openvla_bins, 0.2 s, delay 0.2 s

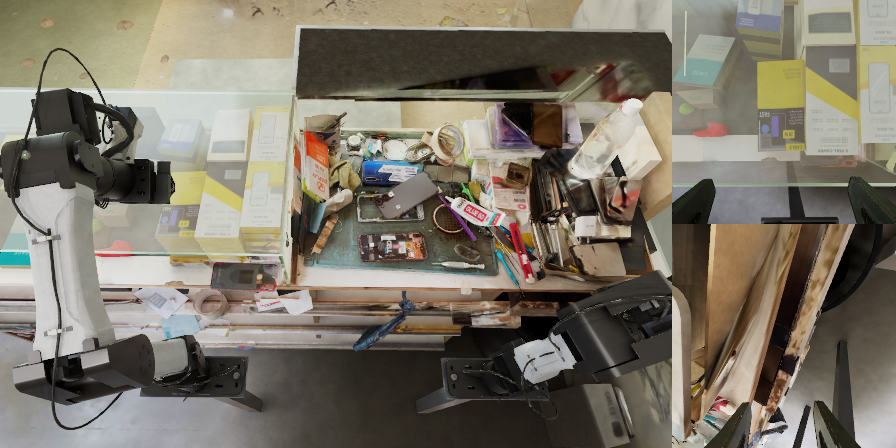R 558 169 853, -2 11 99, 27 96 -10, 45. L -331 -64 700, 0 2 100, 100 0 0, 92. Camera 887, 1 -47 -88

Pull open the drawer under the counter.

129 132 148 128 129 133 122 128 128 128 128 128 128 255
